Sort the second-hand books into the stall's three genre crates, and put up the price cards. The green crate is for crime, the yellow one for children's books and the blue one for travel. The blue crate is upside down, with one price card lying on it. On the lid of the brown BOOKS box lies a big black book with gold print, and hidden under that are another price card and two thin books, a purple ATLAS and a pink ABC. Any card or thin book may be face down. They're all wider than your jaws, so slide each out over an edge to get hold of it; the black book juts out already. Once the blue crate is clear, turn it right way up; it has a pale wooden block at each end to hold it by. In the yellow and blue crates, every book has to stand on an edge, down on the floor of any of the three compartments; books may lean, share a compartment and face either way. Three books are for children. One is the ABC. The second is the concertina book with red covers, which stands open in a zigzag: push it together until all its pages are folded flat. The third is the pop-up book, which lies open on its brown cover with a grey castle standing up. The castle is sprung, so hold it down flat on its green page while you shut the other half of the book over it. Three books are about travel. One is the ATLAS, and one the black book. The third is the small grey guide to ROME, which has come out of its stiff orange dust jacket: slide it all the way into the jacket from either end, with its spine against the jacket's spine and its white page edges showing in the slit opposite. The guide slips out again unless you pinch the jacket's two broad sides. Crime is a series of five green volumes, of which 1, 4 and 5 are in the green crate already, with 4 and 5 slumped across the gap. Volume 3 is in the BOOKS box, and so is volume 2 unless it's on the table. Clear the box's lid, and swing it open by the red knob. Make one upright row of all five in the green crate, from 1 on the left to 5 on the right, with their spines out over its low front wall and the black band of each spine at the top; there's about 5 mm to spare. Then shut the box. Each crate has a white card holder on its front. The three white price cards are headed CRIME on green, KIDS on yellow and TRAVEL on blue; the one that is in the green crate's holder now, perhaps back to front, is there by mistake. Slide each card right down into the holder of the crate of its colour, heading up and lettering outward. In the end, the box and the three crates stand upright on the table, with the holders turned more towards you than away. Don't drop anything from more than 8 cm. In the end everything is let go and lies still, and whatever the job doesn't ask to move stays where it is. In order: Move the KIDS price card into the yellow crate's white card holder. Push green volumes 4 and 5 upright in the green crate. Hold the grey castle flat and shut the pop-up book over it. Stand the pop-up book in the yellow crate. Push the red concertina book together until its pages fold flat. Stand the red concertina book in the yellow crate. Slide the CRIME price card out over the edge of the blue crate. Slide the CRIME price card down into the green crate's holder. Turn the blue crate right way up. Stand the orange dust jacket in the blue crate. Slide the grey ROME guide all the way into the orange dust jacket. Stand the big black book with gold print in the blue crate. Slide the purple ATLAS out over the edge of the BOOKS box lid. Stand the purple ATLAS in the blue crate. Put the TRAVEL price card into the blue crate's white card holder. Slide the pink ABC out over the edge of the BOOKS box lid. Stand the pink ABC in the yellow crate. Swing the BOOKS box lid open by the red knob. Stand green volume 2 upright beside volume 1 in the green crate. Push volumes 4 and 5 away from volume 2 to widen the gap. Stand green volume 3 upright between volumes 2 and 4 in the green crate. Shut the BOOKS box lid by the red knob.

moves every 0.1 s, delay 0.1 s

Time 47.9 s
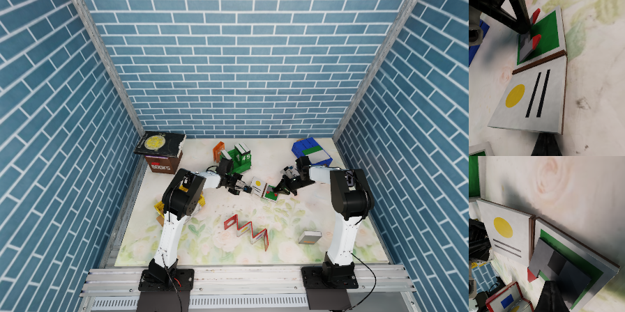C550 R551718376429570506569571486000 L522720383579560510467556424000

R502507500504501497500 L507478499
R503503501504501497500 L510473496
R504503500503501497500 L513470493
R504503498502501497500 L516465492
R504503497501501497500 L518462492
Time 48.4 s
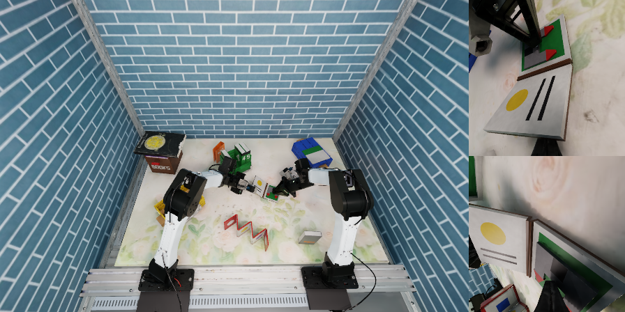C550 R550720376429570508569572488000 L525718382579560508466555424000

R504503497501501497500 L519462493501499500500
R504503497500501497500 L519468493501499503500
R504503497500501497500 L520472492500499505500
R504502497 L519478492500498507500
R503502497 L517484492500498509500
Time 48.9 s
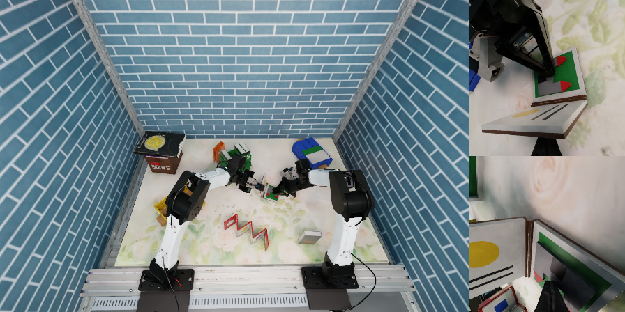C550 R550720376429570510569571489000 L535710379578562508464555425000

R502502498 L513491492499498509500
R501502499 L509497494498498510500
L504504495497497510500
L502511495497497510500
R507496498 L501516494496497510500
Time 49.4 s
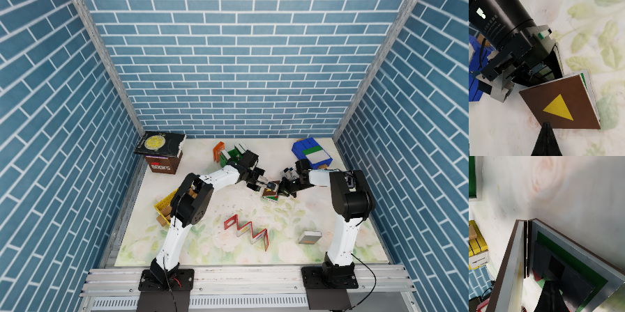C550 R550720376430571510570571489000 L543704377573568509460554426000

R514491496 L502516494496498509500
R523483492 L503514495497498509500
R530475491 L502512496497499508500
R533468492502498503500 L502512497498499508500
R531464492503497503500 L502513496498499508500
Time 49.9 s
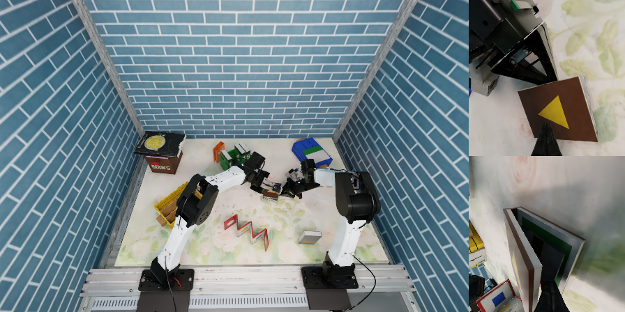C550 R558718373433574509572568485000 L547708376567573508456549425000

R524465495503496504500 L501515496497498509500
R517467497504496504500 L500515496497498509500
R508474501505496505500 L500516497497499509500
R501480502505497505500 L499516497498499509500
R498484505505497505500 L498518497498499508500
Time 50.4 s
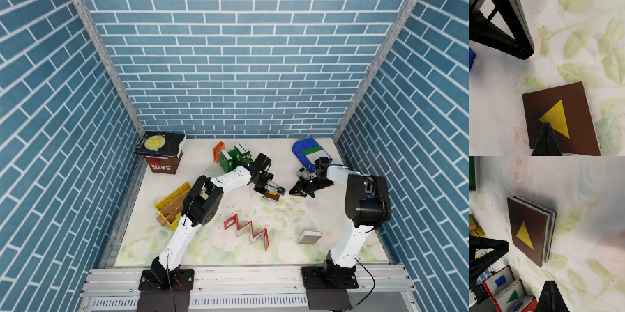C550 R568711369433574507573567485000 L550711375562578508453545424000

R497484508505498505500 L497520496498499507500
R497484509505499505500 L496515497498499506500
R497484510506499505500 L495510499498499504500
R497486509505499505500 L493498500499499503500
R497489506504500504500 L491489501
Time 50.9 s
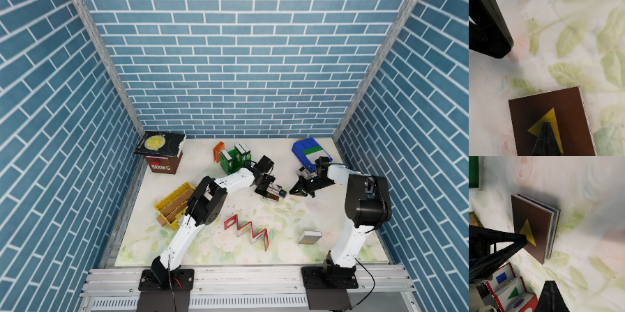C550 R568709370432573507572568487000 L551716374558581507450541424000

R498493503502500503500 L490483501
R499497501 L490478500
L490475500
L490474500
L491472501
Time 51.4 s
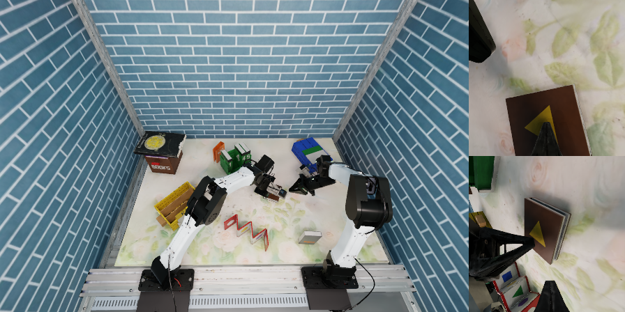C550 R567707371430571509570571489000 L550716373556583505450539423000

L492469502
L492467503503500498500
L492465504503500498500
L492464504503500498500
L492468505503500498500
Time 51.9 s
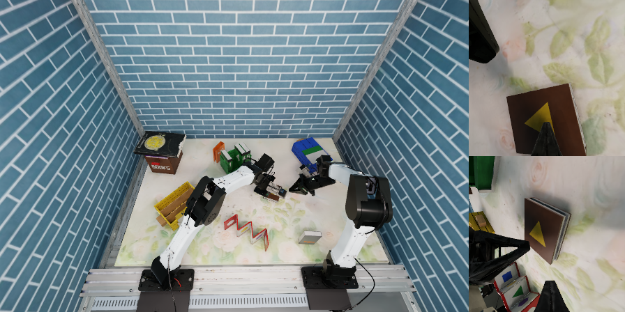C550 R567707371430571509570571489000 L549714372555584504449537422000

L492472504503500498500
L492475503503500498500
L493476503503500498500
L493477503
L493478503
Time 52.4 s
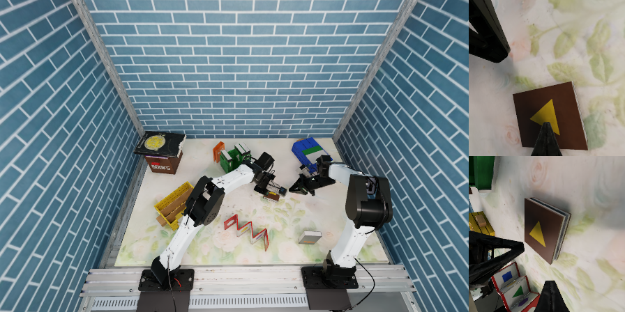C550 R567707371430571509570571489000 L549711373555583505450538422000

L493481502
L495490500
L496501498
L498510496498501502500
L498510496497500502500
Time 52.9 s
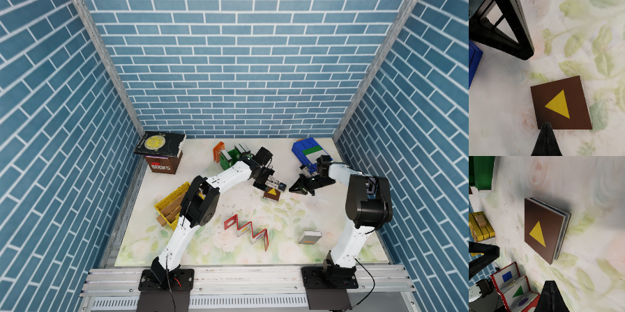C550 R567707371430571509570571489000 L547703374558581508451542424000

L500508498
L501506499
L501506499
L501506499
L501505500
L501505499
L501505500
R497503500499500493500 L495500502499498501500
R493506500498501487500 L488494504499496501500
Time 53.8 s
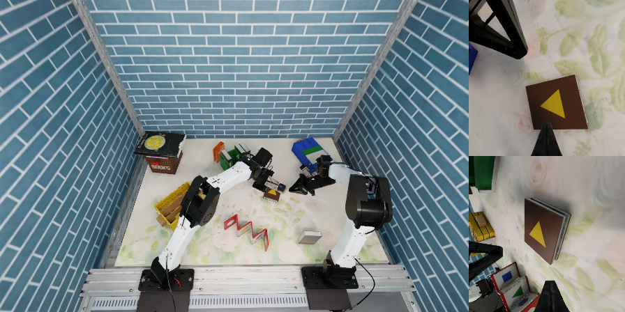C550 R567707371430571509570570489000 L547704374557582507451541423000

R490507501498502480514 L474481508499491500500
R486504502499503476509 L461468513499486499500
R489500504501505475522 L449448516501481497500
R494496507504507475515 L444428520505479495500
R497495509505509477527 L442422518508477493500
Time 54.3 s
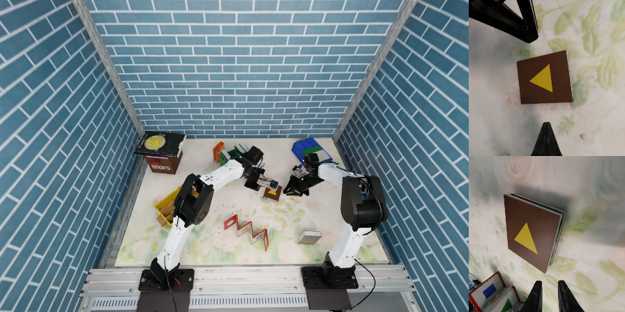C550 R562711370449586505585551487020 L534702376554584509460535415000

R497495508506510477518 L440426516508477494500
R495494508507510478526 L439436512507476494500
R494493508509510479517 L439440512508476494500
R493491509511511481526 L442447508508477494500
R493489509513511482518 L447448507510478494500
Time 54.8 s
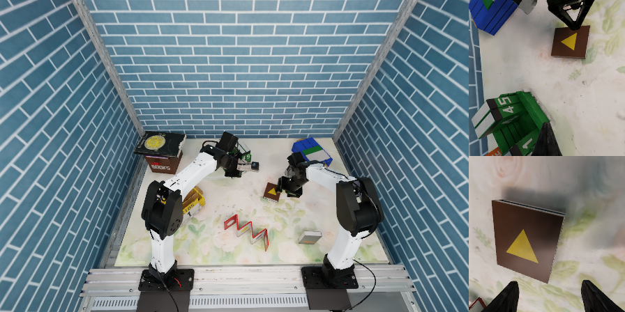C550 R558712370474596511595527482063 L511679381554578530488542410000

R493488509514512482523 L461456506510483495500
R492489508515512483514 L471463506509486496500
R488490505520515480508 L484474506507491497500
R485490503525517478500 L490482504506494498500
R488495503525516481500 L493485504505496499500
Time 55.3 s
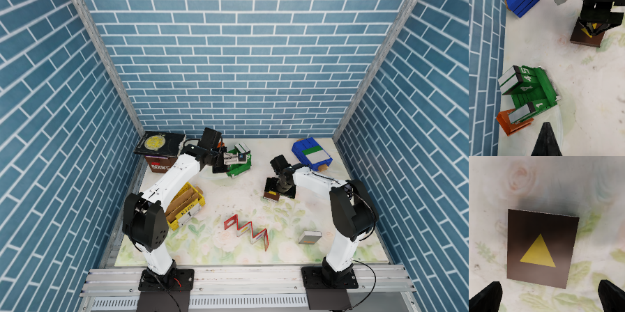C550 R551711371498596527597509477090 L499669382552574542505547412000

R496500506522514485500 L494484503506496499500
R507500509516512490500 L494482504506497499500
R512500510511510493500 L494482504506497499500
R510502505507507495500 L495483503506497499500
R509504502504505496500 L497487503505498499500
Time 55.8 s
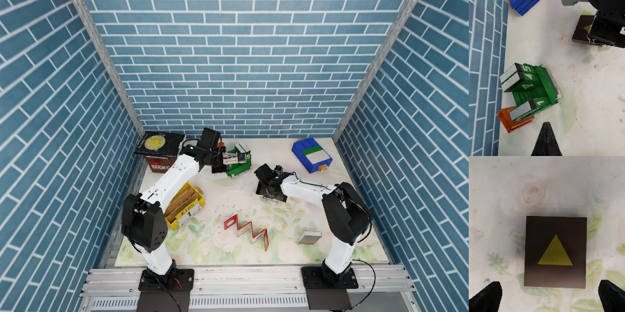C550 R547710371513589544595502468090 L497667382551574545506548413000

R508505500503503496500 L499493502503499499500
R507505499502502496500
R506505499501502496500 L501504500
R503502500 L500504500
L500504500
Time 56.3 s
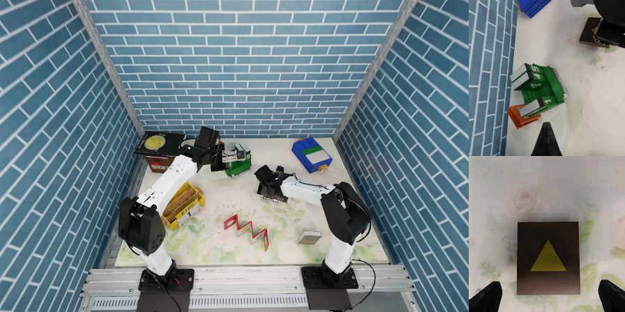C550 R549711372517587546594500465090 L497664383551571549508552415000

L501503500
R498499499 L500503500
R498499499 L501502500
R498499499 L501502500
L501502500
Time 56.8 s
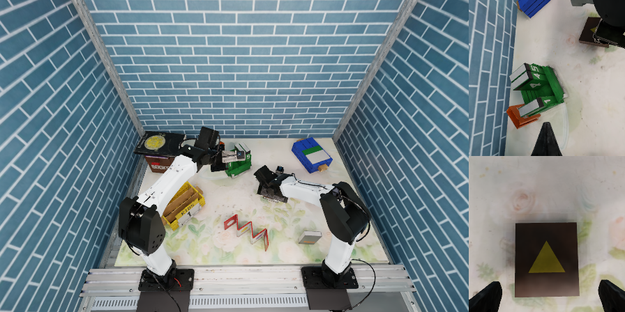C550 R549711372519587547594499465090 L497664383551571548508552415000

L501502500
L501502500
R501507504
R502514508500500502500 L500502500
R503522513
R504527515
R505527515
R504524514
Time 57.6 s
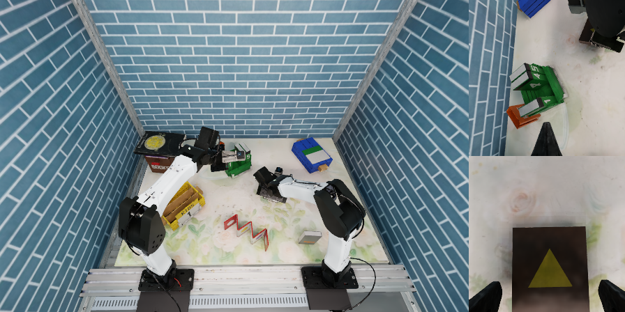C550 R549717375519586547593499464090 L497664383551571548508552415000

R501515510
R500508506
R499504503499498502460
R500503501499498502460
R501504501499499501460
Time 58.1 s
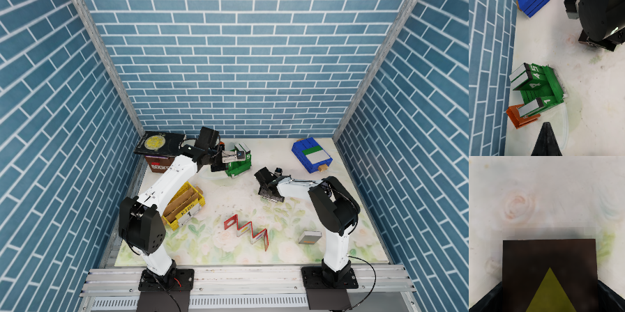C550 R550721377519586547593500464076 L497664383551571548508552415000

R501504501499499502460
R501504500499499502460
R501504500
R500503499
R500498499
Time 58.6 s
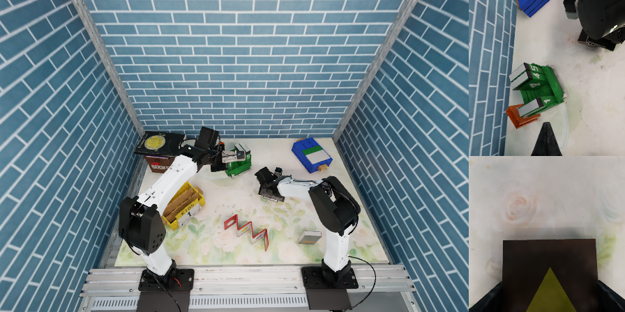C550 R550721378518586548594499466076 L497664383551571548508552415000

R500492499
R500483498
R500475498
R500470499
R499465501
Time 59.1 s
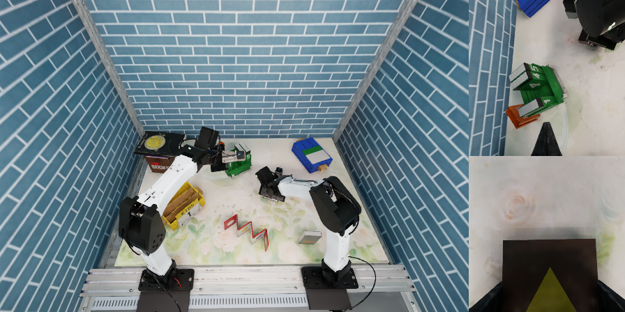C550 R551721377517587545594499466076 L497664383551571548508552415000

R497467504503501501490
R496469507505501501490
R496473508505501501490
R496475508505501501490
R496475509506501502490
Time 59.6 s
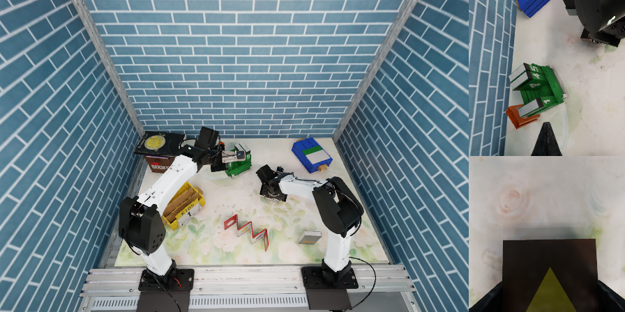C550 R551719375518589542594497466076 L497664383551571548508552415000

R495475509506501502490
R496478508506501502490
R497484506505501501490
R500493503
R502500501
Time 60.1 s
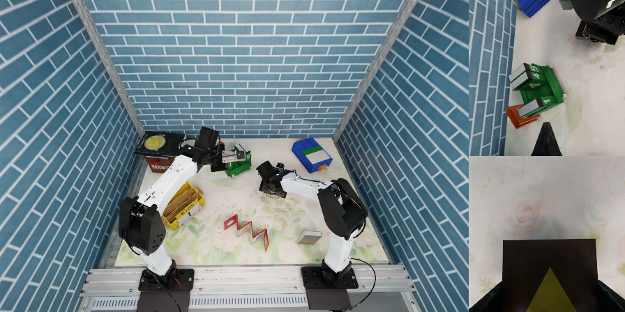C550 R550712377516588546594501466076 L497664383551571548508552415000

R503501500
R502501500
R501502500
R501502500
R501502500
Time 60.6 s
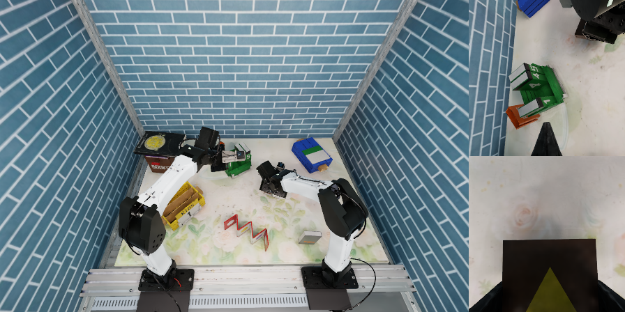C550 R550712378517587546594500465076 L497664383551571548508552415000

R500502500
R500502500
R500502500
hold
R490499502500493502490 L492497499500497500500
R481497503501487503490 L483494499500494499500
R462489507504474506490 L464487496500487497500
R444482509506463510490 L448476493501481495500
R428472509511451512490 L434463488504475493500
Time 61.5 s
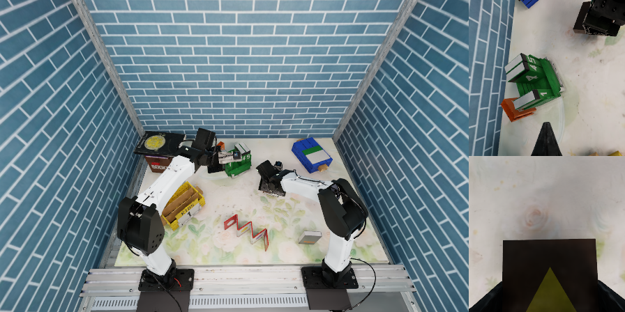C550 R547711379511586549597502475076 L490667383548573549514548414000

R419463508515444513490 L428456486507471492500
R416454505521440512490 L431461485508471492500
R416451501526439510490 L437468485507472493500
R419447495531439509490 L455478488504478493500
R422443491535440509490 L469483491501483492500
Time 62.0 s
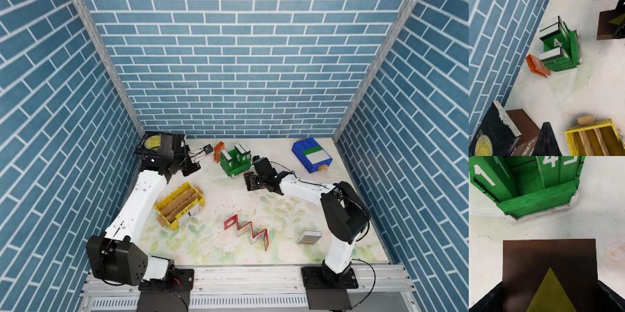C550 R522701382469577556592510537076 L463655377534566567545551427000

R427438486540442509490 L490493494491490488514
R430432483544444509490 L505501495482496483509
R437431479545449509490 L517503496473499478522
R443431476545453510490 L524504495468500474514
R456440477539462510490 L526504491464499472526
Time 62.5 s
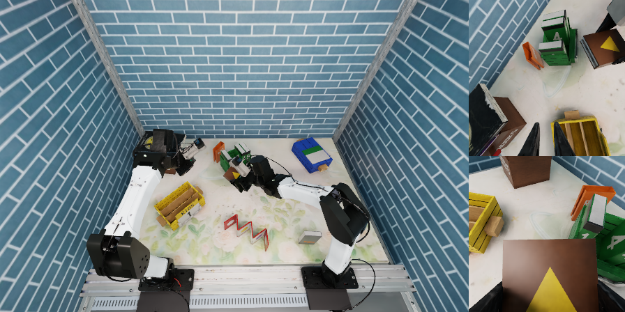C550 R500687380433553551554489583076 L460657377538572558559529425020

R467448479533470510490 L528504485460499471517
R477460483523479508490 L528501483457497470518
R484469485515485507490 L529500482454496469509
R488474487510488507490 L527498481454494470505
R490476488508490507490 L526496481454493472500
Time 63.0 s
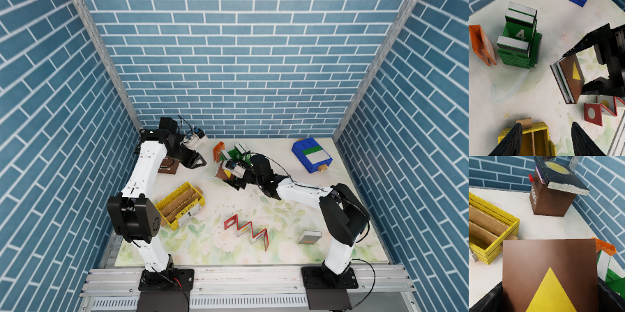C550 R492678377420539545534468589076 L469662377563575522562470427049

R490477488507491507490 L524494483463494478500
R491478489507492507490 L522492485471495482500
R492480490506493506490 L516489487482496488500
R494484492504494505490 L512487490489498492500
R496490495502497503490 L508488493495499495500
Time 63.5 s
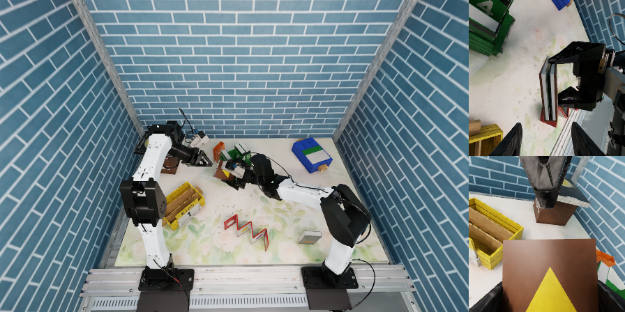C550 R490674375415533542530465589076 L475664374577564501556433451049

R499497498 L506490495497500497500
R500502500 L505492496498500498500
R501504501 L505492496
R501504501 L504493497
R501504501 L504495497
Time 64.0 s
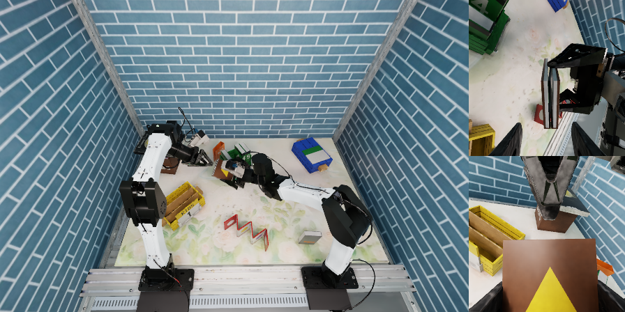C550 R489671374413530540528464589076 L476662374579562500554430453049

R501504501 L502498498
R501504501
R501504501
R501504501
R501504501
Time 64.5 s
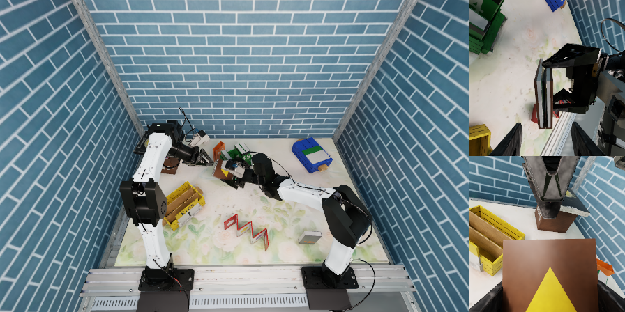C550 R489672374413530540528464589076 L477661373579561499554429454049

R501504501 L506506501
R501503501 L511511501500500499500
R500503501 L511511501
L511511500
L510507502
L510507501502498499500
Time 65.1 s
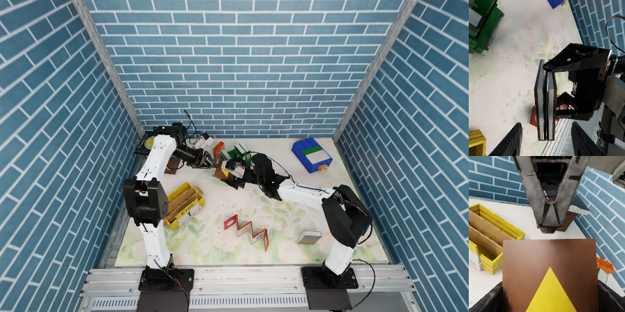C550 R490672374414531540529464589076 L480666373580561497553428456049

L509502500503499499500
L508499500504499499500
L507496500505499499500
L507497499505499500500
L507498498504499500500
